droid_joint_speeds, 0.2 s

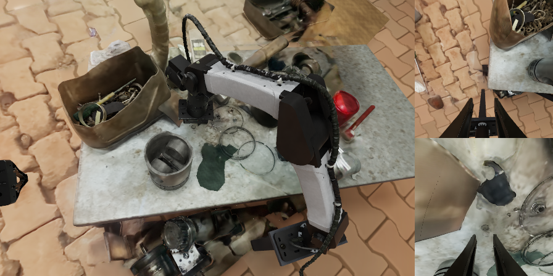R joints 30 134 110 -62 3 42, 410 -87 31, 9 -1 -100, -21 -98 0, 29. L joints -4 63 67 -69 -1 -2, 243 299 215, 41 -2 -91, -4 -100 0, 36. Camera 53 46 623, 43 -24 -87, -27 -96 13

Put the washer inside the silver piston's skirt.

[0.00, 0.02, -0.04, 0.06, 0.00, 0.00, 0.68, 0.00, 0.00, 0.00, 0.00, 0.00, 0.00, 0.61]
